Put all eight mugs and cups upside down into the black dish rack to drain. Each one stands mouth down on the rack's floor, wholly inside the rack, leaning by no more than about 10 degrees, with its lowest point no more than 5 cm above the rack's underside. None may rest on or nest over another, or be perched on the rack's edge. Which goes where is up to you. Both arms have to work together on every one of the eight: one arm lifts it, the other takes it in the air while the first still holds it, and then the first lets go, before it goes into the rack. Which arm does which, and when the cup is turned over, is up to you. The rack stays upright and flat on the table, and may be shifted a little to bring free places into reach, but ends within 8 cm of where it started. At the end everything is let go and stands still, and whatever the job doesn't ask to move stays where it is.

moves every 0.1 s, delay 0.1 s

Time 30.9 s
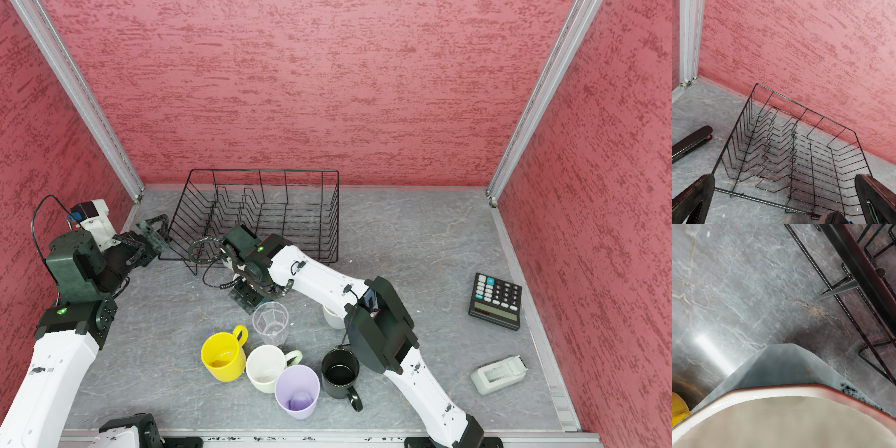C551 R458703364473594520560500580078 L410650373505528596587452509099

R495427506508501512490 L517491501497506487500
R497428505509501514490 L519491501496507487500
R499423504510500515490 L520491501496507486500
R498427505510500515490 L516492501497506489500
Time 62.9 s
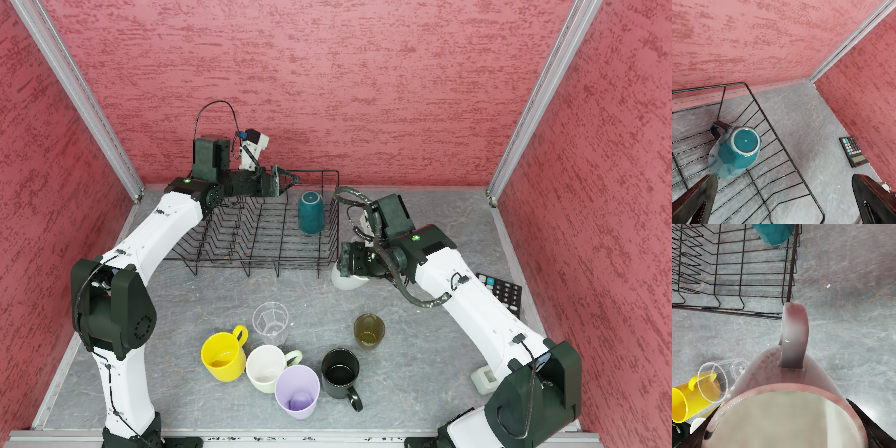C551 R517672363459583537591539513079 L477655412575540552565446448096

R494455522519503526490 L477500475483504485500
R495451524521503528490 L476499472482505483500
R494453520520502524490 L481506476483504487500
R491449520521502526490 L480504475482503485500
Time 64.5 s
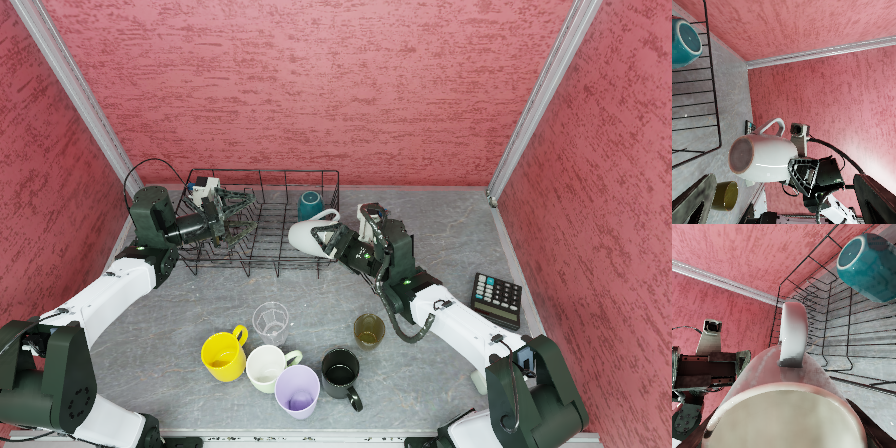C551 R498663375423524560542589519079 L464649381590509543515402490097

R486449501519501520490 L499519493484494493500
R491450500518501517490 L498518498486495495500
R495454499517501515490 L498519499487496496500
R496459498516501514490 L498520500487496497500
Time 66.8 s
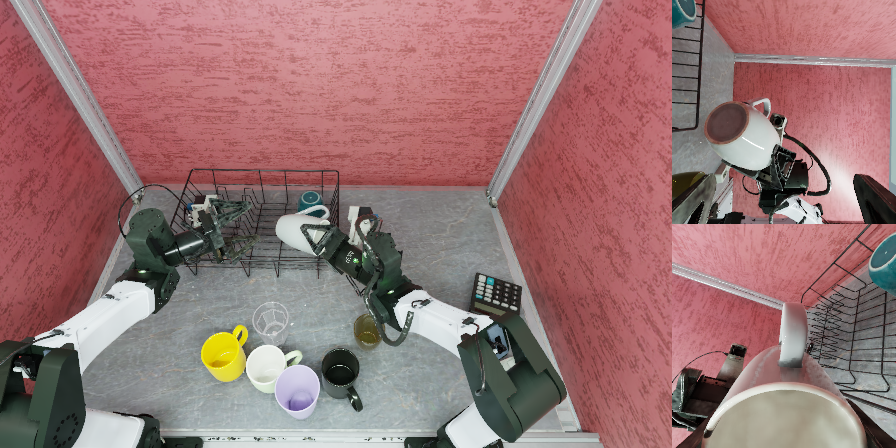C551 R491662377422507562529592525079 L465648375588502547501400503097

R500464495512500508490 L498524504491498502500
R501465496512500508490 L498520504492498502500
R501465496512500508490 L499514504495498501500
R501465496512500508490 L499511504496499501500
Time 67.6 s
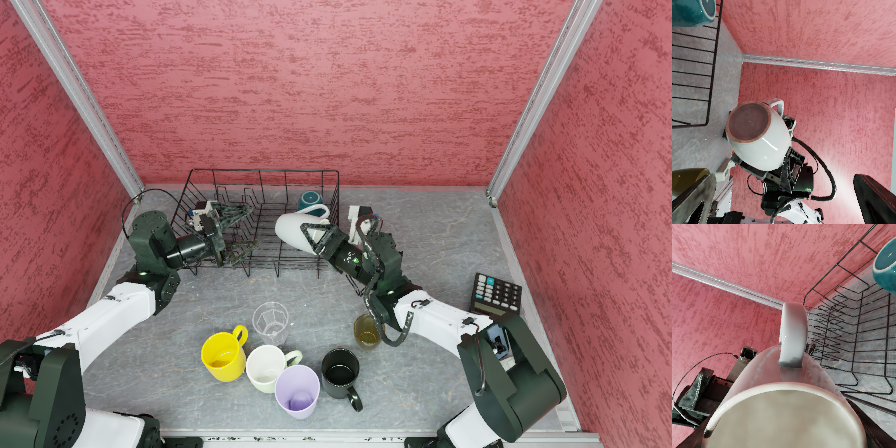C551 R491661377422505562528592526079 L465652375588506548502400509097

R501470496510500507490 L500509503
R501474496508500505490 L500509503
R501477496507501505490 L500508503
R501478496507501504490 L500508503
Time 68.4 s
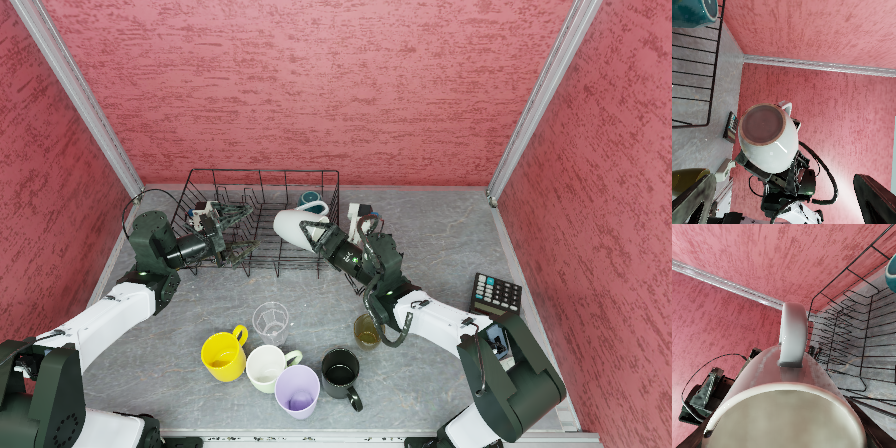C551 R491659377422502562526592529079 L465652375587506548502401510097

R502478497507500504490 L500506502
R502478497507500504490 L500504501
R502478497507500504490
R502478497507500504490
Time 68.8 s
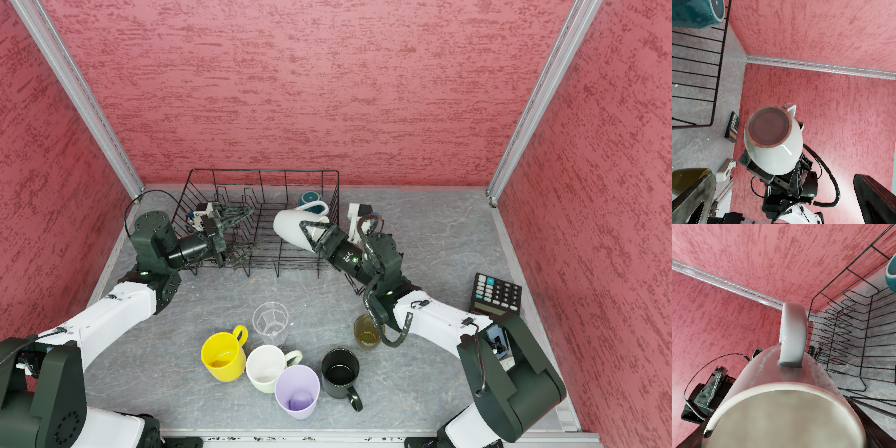C551 R491659377422502562525592529079 L465654375587507548502401512097

R502480497506500504490
R502484498505500503490
R501492499503500502490
R500498500
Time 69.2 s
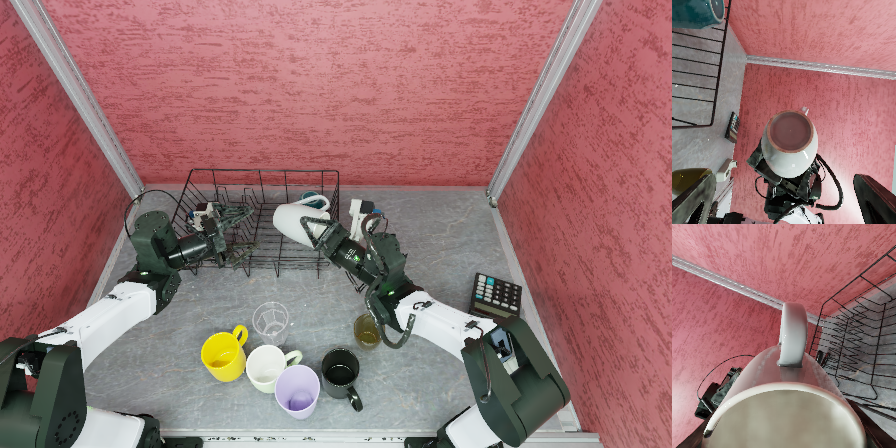C551 R491653376422496562522591534079 L465654375587507548502401511097

hold
hold
R500502501
R500502501
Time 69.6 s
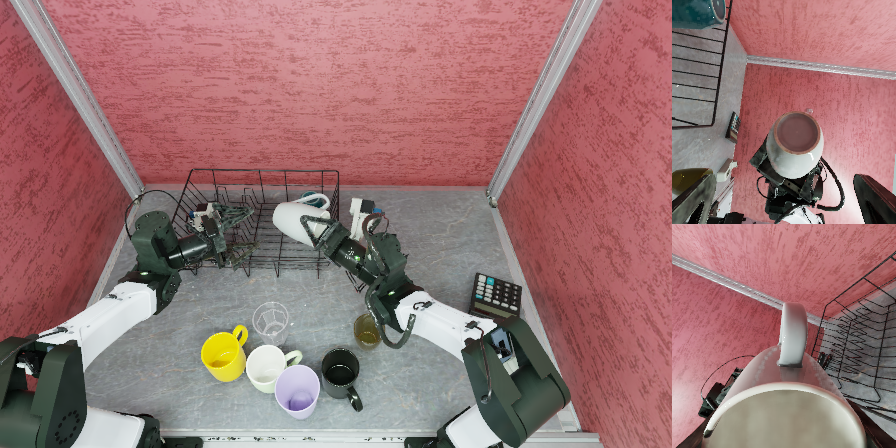C551 R491653376422494562522591535079 L465654375587508548502401512097

R500502501
R500502501 L504496502
R500502501 L508493505
R500502501 L516490509
R500503501 L522486513
R500502501 L527484516503499499500
R500502500 L528486517503499499500
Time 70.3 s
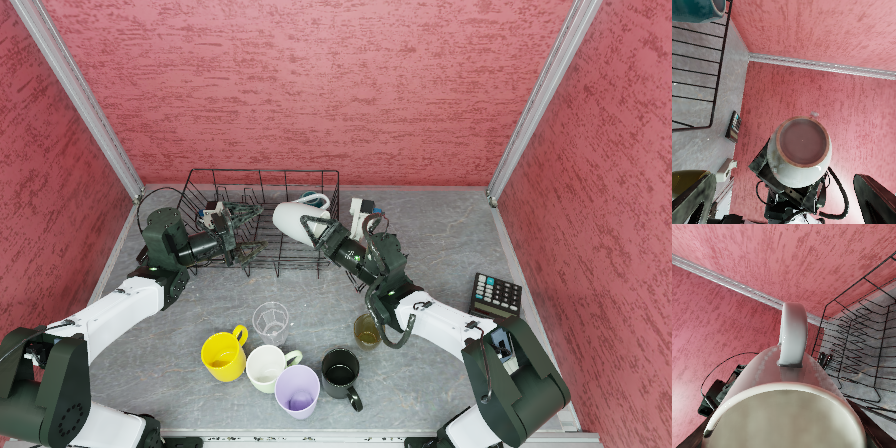C551 R491653376422494562522591535079 L470655377588509547503401513097

R500502501 L520488514503498499500
R500502501 L517488513503498499500
R500502500 L515486511503498499500
R500502500 L517485511504498498500
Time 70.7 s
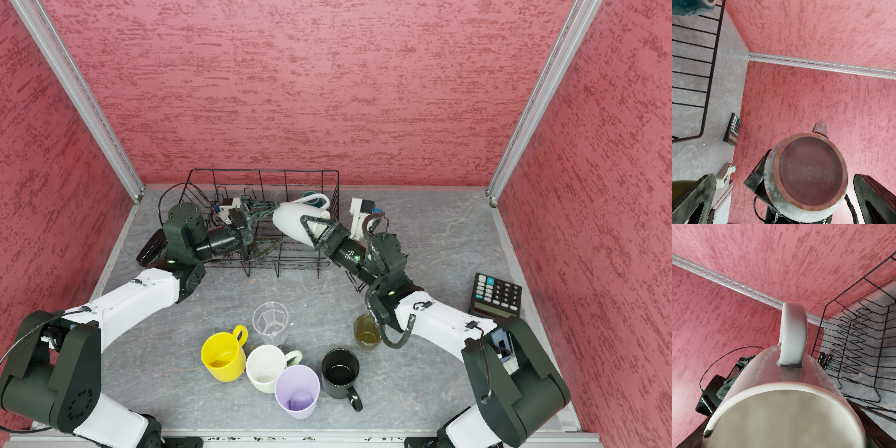C551 R491653376422494562522591535079 L477655381588510547504401514097

R500502501 L513486509503499498500
R500502501 L511487507503499498500
L510486505503499498500
L511486504503499498500
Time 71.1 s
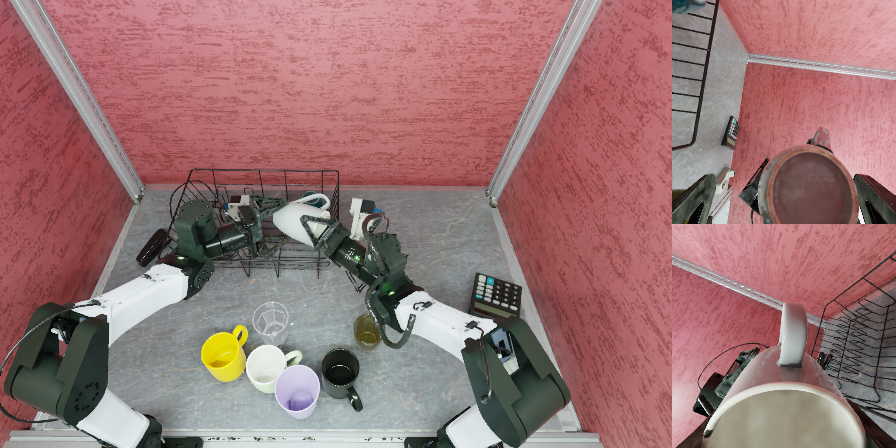C551 R491653376422494562522591535079 L482655382587510548505401513098

L511486503503499498500
L508487503503500498500
L508487502502500498500
L509487501
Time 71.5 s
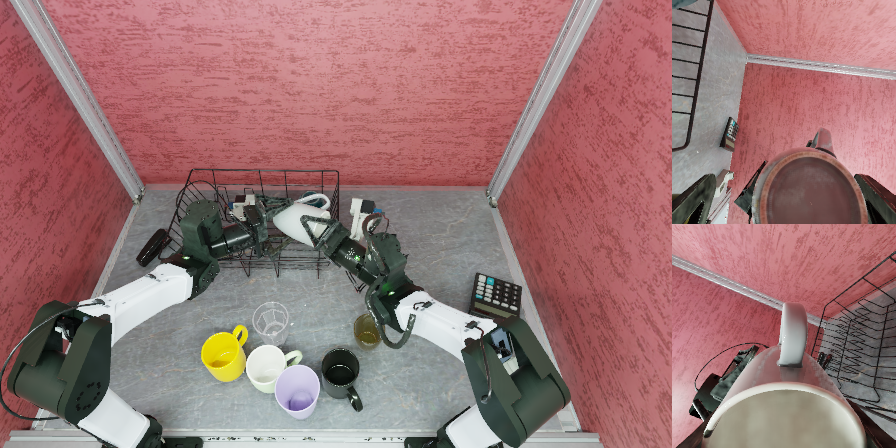C551 R491653376422495563522591535079 L484655382587510548505401513098

L509487500
L506488501
L503488502
L502488502502500498460
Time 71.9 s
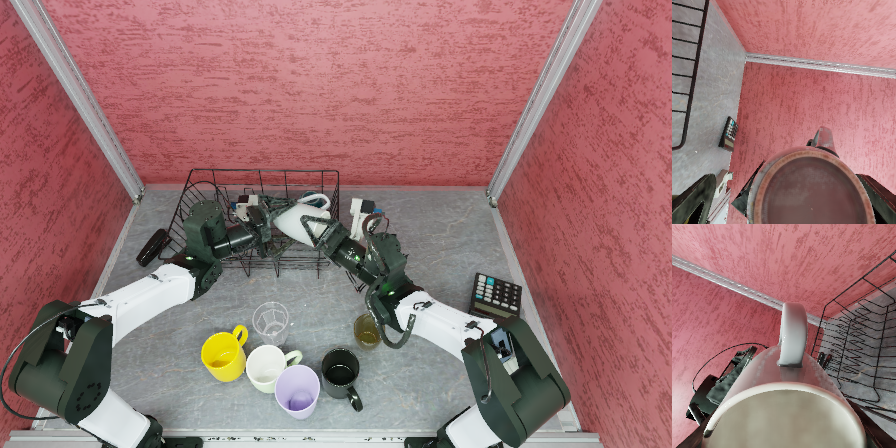C551 R491653376422495563522591535079 L486655382587510548505401513098

L502488502502500498460
R500498500 L502493501500500499460
R500496500 L502495501500500499460
R500496500 L502495501500501499460
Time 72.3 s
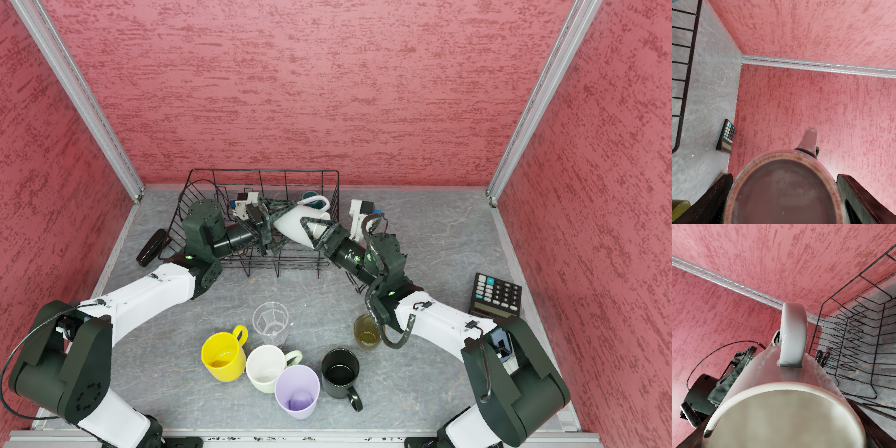C551 R491654376422496562523591534079 L486653383587508549504401510073

R500497500 L503495500500501499460
R500497500 L503495500
R500496500 L502495500
R500496500 L503495500
R500497500 L503495500
R500496500 L503495500
R500496500 L503495500
R500496500 L503495500
R500496500 L502495500
R500497500 L502495500
R500497500 L502495500
R500497500 L502495500
R500497500 L501495501
R500497500 L501496501
R500497500 L501496500
R499497500 L501496500
R499497500 L501496500
R499497500 L501496500
R499497499 L501496500
R499497500 L501496500
R499498499 L501496500
R499498499 L501497500
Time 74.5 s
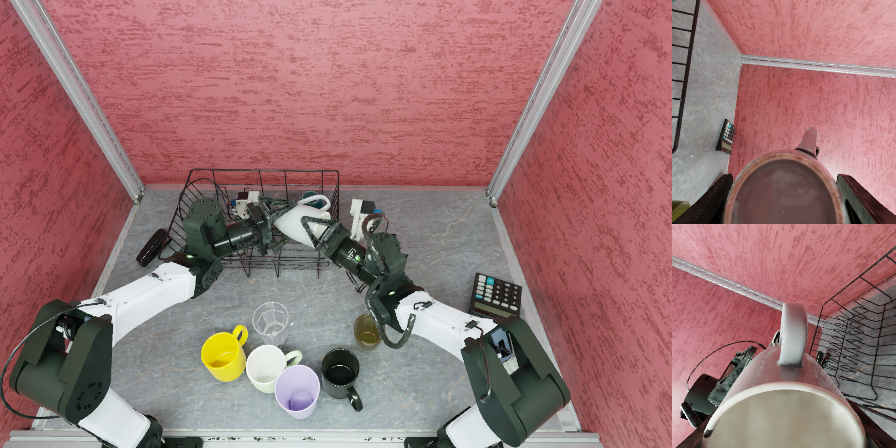C551 R492654376422496563522591534079 L486653383587508549504401510073

R499498499 L501497500
L501498500
L500498500
L500498500
R499499499500500500521 L500498500
R499499499500500500521 L500498500
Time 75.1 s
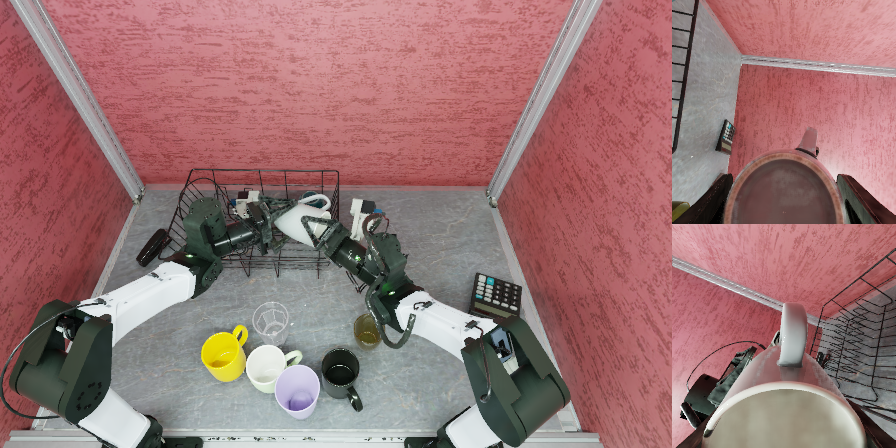C551 R492653377422495563522591534079 L486653383587508549504401510073

R499500500500500500519 L500498500
R498506500497500498500 L500495500
R498507500497500498500 L500495499
R498508500497499498500 L500496499
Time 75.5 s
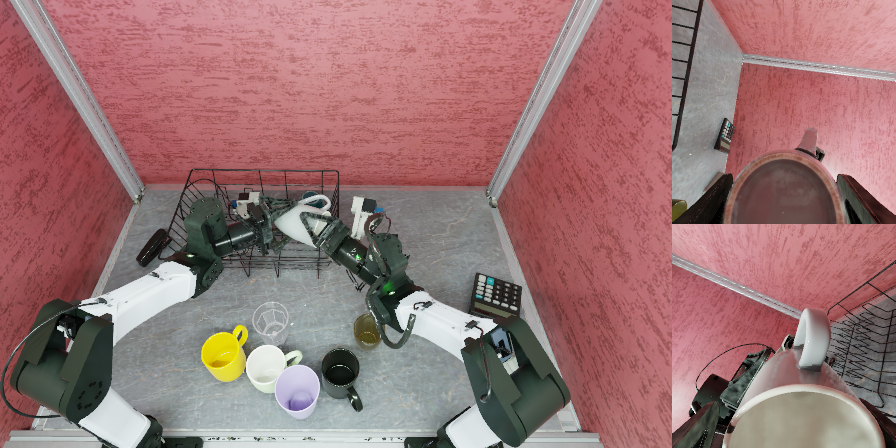C551 R492651376423492563520591537098 L486653383587509549503401513073

R507508496497499498500 L496496501
R515508492497500498500 L493496503
R527508485496500497500 L487496506
R537509479496499497500 L483497509503500501490
R537513478494498493500 L478496516505499505490
R531521479491497490500 L474497524507497508490
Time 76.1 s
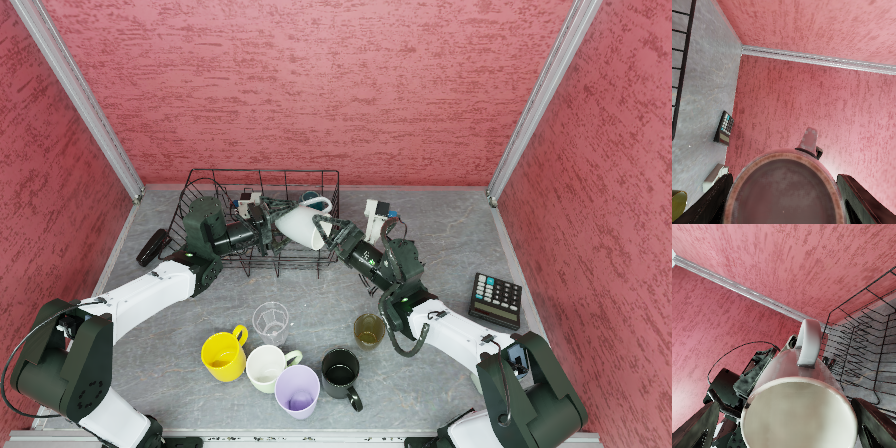C551 R500648373424488563520589540098 L486653382589509545503401514073

R518535480486495483500 L477496528511498514490
R511557484478495476500 L483491527515500518490
R506573487473495471500 L487486525518503521490
R506576488471495469500 L487487525519504522490
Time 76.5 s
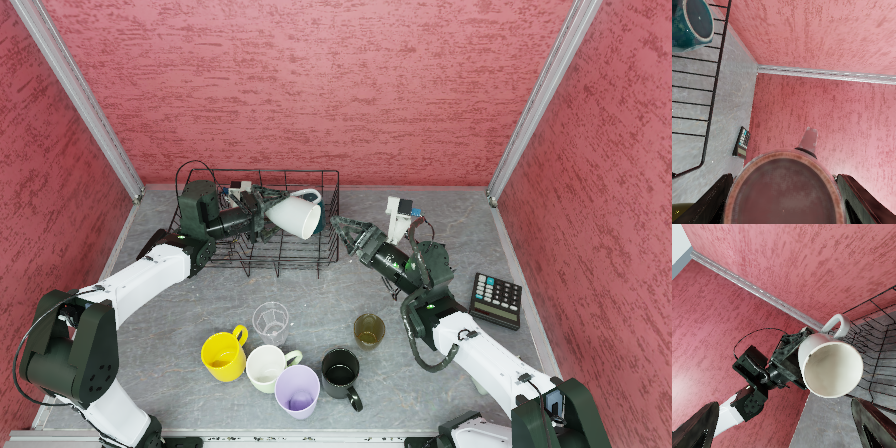C551 R508643367422491561525586545098 L480654392585519549516402511073

R507571485472495469496 L484492526518503524490
R509566482473495469500 L483498527517503525490
R511566478473496469495 L483500527516502526490
R513566476473496468500 L482499528517502526490
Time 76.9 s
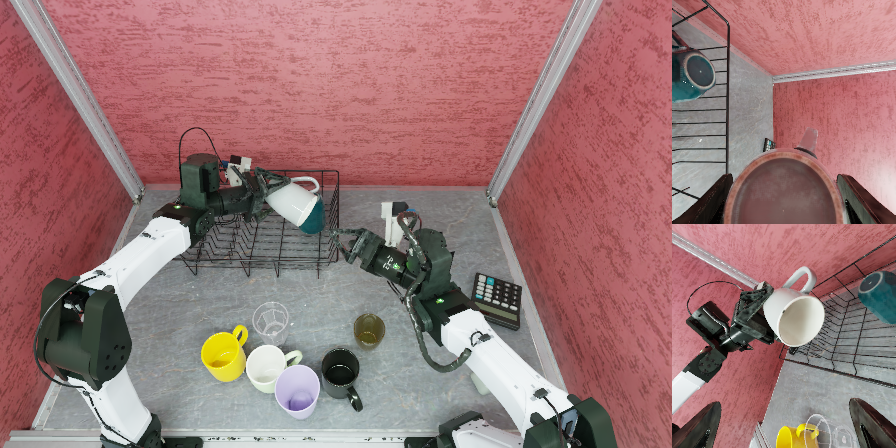C551 R509651365421516559543583536095 L478652401581531549537407497073

R515567474473496468500 L480498528517502526490
R517566472473496468500 L479497529517502526490
R518566471473497468500 L479501529517502526490
R518568470472497467500 L479505529517501526490
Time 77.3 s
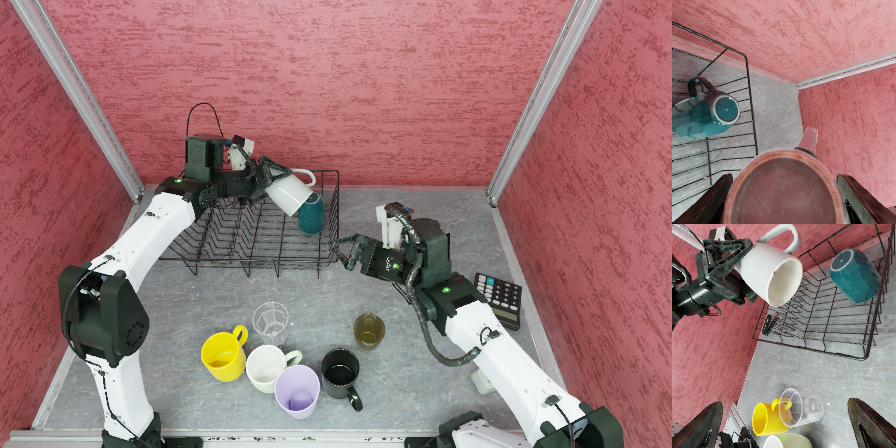C551 R511656362425538555560574531093 L476652410574543552558420484073

R518569467472497467500 L479511529516501526490
R520567466472497467500 L479514530516501526490
R523564464473497467500 L479514531516502526490
R524561463473497467500 L478512532517502526490
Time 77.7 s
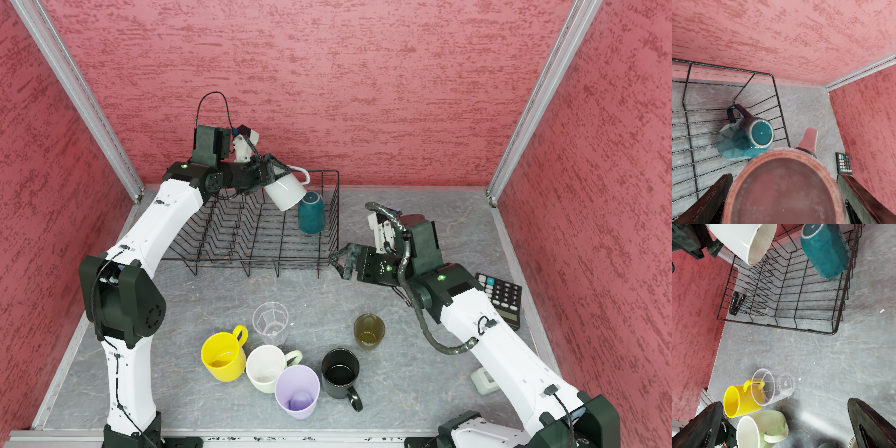C551 R513665360435559548575562525093 L473658418563554556574438475073

R525558461473497467500 L479510532518502526490
R526556460473497466500 L479509533518502526490
R528555459474497466500 L479507533518502526490
R530553457474497466500 L480507534518502526490
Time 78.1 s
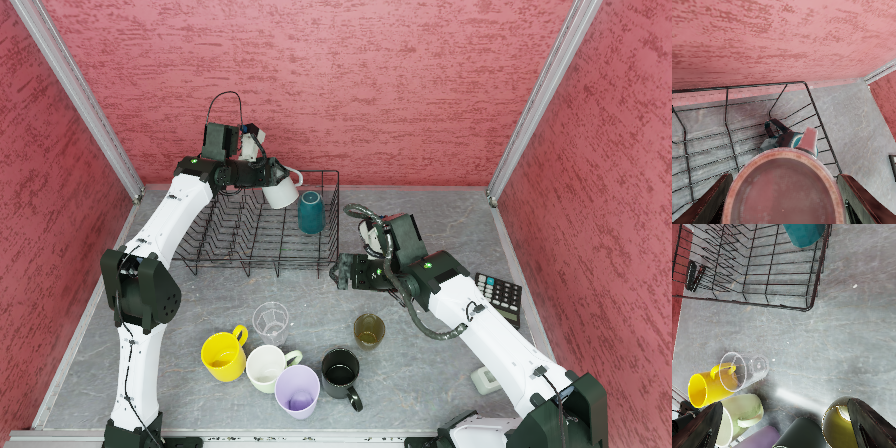C551 R514672356449577539586546521093 L469665428551561561586461467073

R533551456474497465500 L481509532517502525490
R534548456474497465500 L482511531517502524490
R534543457475497467500 L484514525514502520490
R534539458477498470500 L487512520513501515490
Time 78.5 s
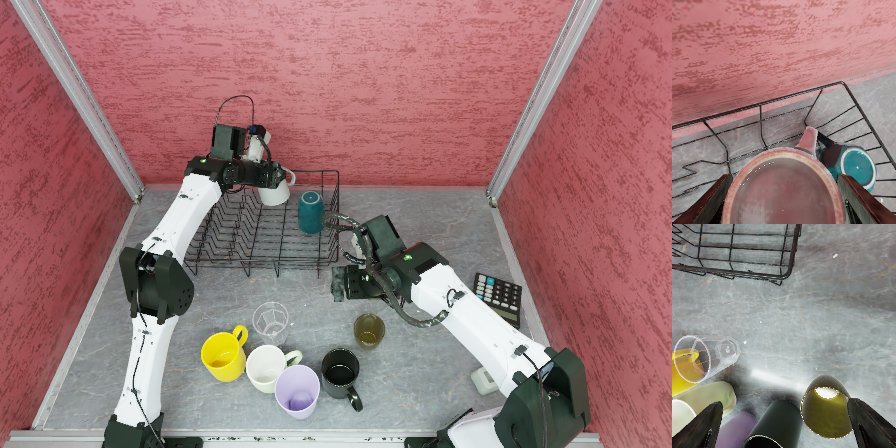C551 R516680352467590530594528520093 L464673436538565566591485462073

R533533460478498473500 L490507517512501510490
R532528462480499476500 L493502515512501506490
R530524465481499478500 L495492513512501504490
R529522465482499480500 L497484513513501502490
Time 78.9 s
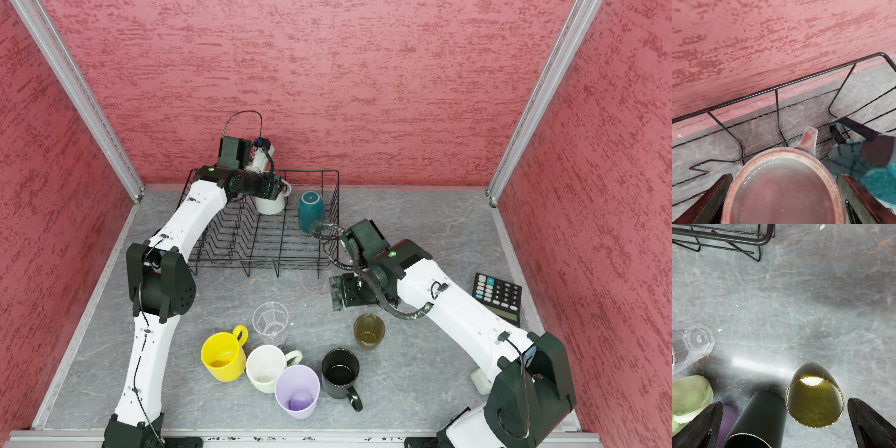C551 R518685350479595524597516520093 L462684438531568566592495461073

R528521466482499481500 L497479511513501500490
R528520466483499482500 L498479510512501500490
R527519466483499482500 L498478508511501500490
R527519466483499483500 L498473508512501500490
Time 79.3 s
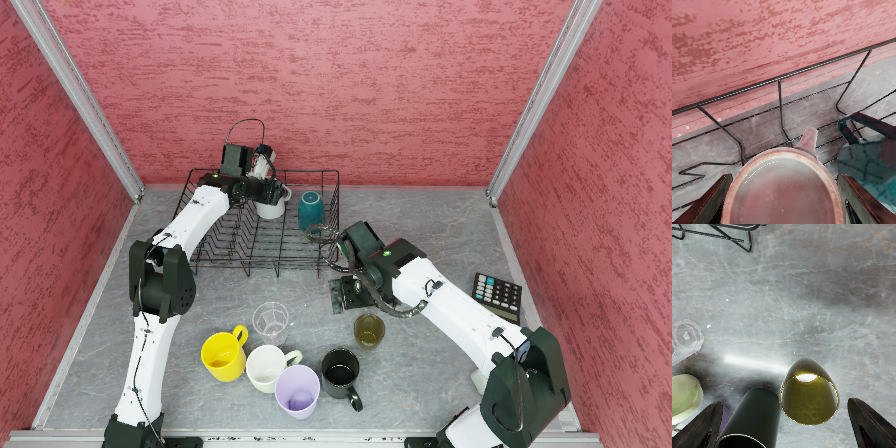C551 R519686349484596522597512520093 L462690438531568566592497461073

R527519466483499483500 L498472509512501499490
R527518467483500484500 L498471507511501499490
R527517468483500484500 L498466507511501499490
R526516468483500485500 L498465508512501499490
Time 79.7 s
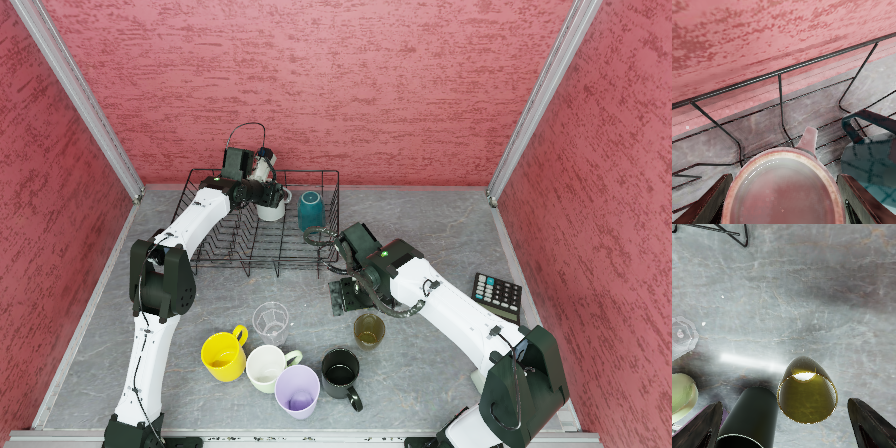C551 R519687348486597521597509521093 L462692439531568567592497461073

R526516468484500485500 L498465507511501499490
R525515468484500486500 L498465507511501499490
R525515468484500486500 L497466506511501500490
R526515468484500486500 L497466506511501500490
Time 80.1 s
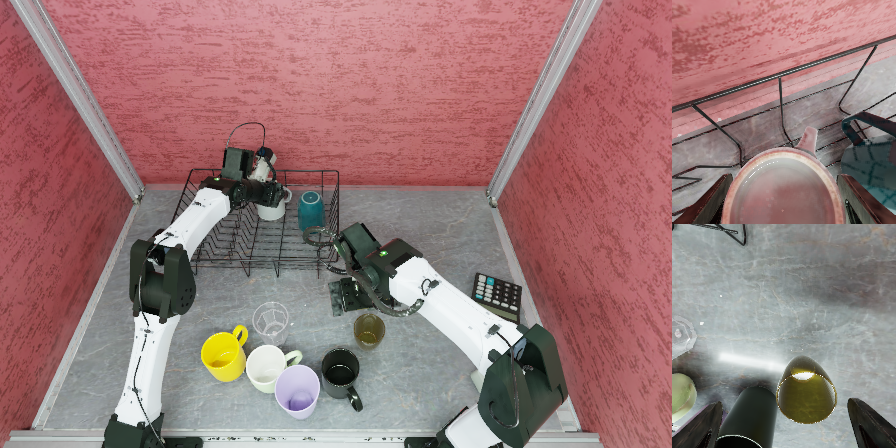C551 R520687348487597521597509521093 L462692439531568567592497461073

R526515468484500486500 L497466506511501500490
R526515468484500486500 L497465506510500499490
R526515468484500486500 L497465506511500499490
R526515468484500486500 L497465505510500499490
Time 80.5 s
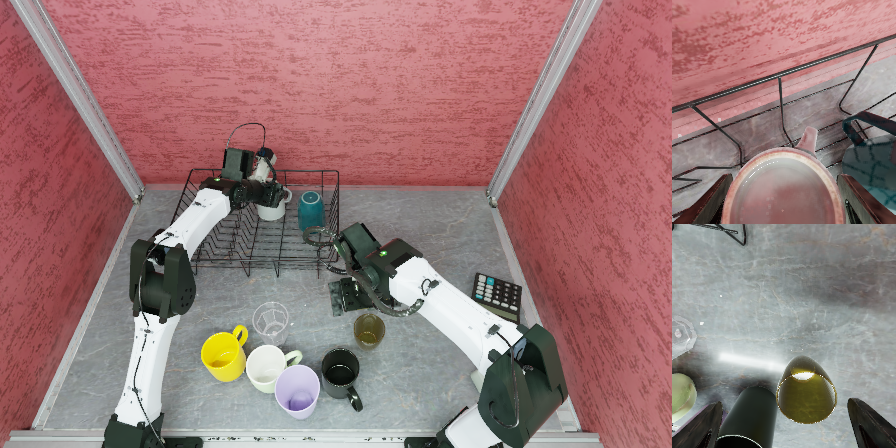C551 R520687348487597521597509521093 L462692439531567567592498460073

R524514469484500486500 L497466505509500499490
R522512471486500488500 L497465505509500499490
R519509475488499490500 L497465505509500499490
R518506477490500492500 L497465505509500499490
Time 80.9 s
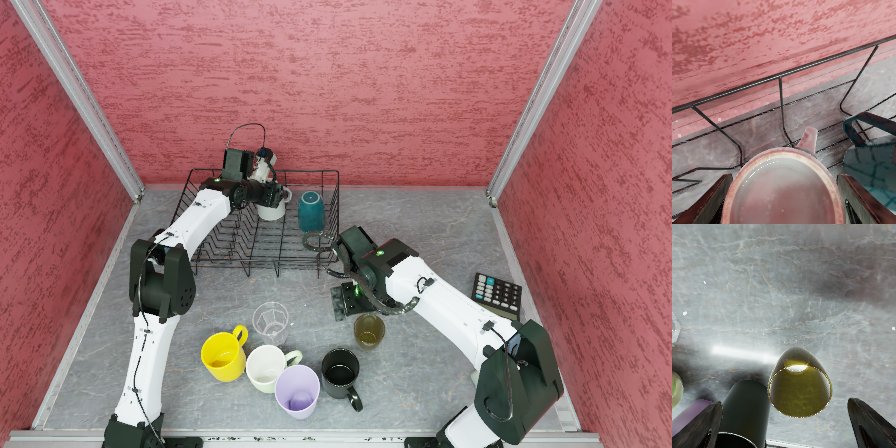C551 R522690346492598516598505520093 L462692439531567568592498461073

R517505478490500492500 L498465505509500499490
R517505478490500492500 L498465505509500499490
R517505478490500492500 L498466505509500499490
R517505478490500492500 L498469504508500499490
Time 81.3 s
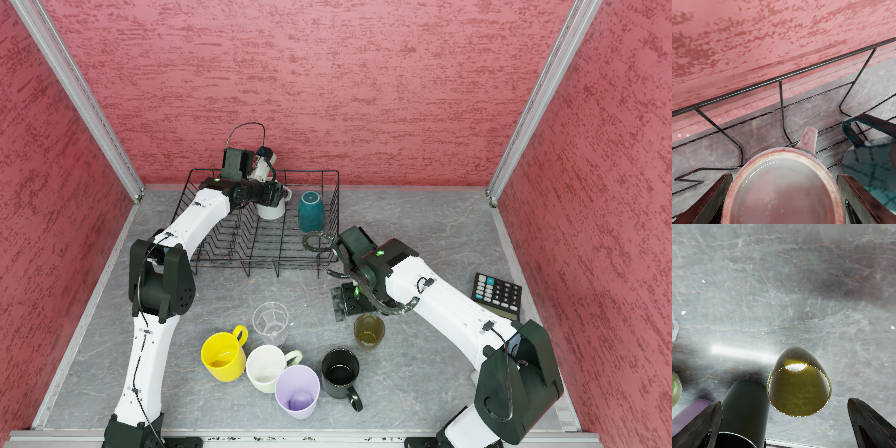C551 R522690346492598516598504520093 L462691439531566568592498461073

R516505478490500492500 L498471504508500499490
R515505480491500493500 L498472504507500499490
R514504481491500494500 L498473504507500499490
R514504482492500494500 L498474503507500499490
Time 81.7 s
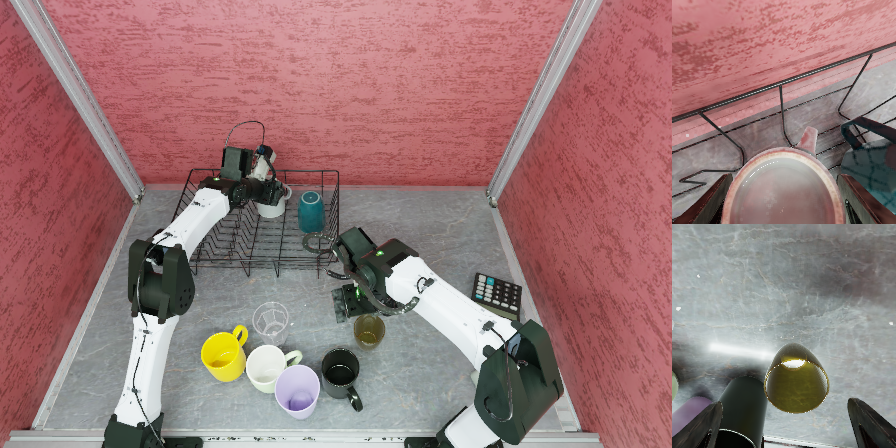C551 R523690345494599514598503520093 L462690440531565569592498460073

R514504482492500494500 L497475503507500500490
R513504482492500494500 L497475503507500499490
R513504482492500494500 L497476503506500499490
R514504482492500494500 L498477503506500499490
R514504482492500494500 L498478503506500499490
